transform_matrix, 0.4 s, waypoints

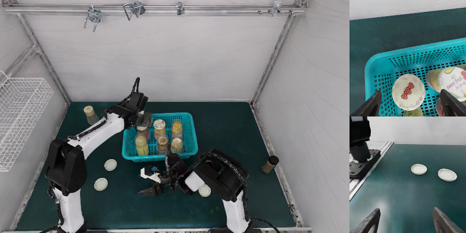R 200 80 74, -10 96 -27, 99 10 -2, 71. L 475 94 173, 62 -5 -78, -10 -99 -1, 77. Camera -127 -50 895, 65 -2 -76, -1 -100 1
right matrix: -0.012 0.995 -0.102 0.200 0.269 0.102 0.958 0.080 0.963 -0.016 -0.269 0.074; gripper: 0.071
left matrix: 0.775 -0.103 0.623 0.475 -0.088 -0.995 -0.054 0.094 0.626 -0.013 -0.780 0.173; gripper: 0.077

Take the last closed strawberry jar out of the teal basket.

right matrix: -0.011 0.995 -0.102 0.200 0.270 0.101 0.958 0.080 0.963 -0.017 -0.270 0.074; gripper: 0.072
left matrix: 0.774 -0.101 0.626 0.472 -0.102 -0.994 -0.035 0.101 0.626 -0.036 -0.779 0.126
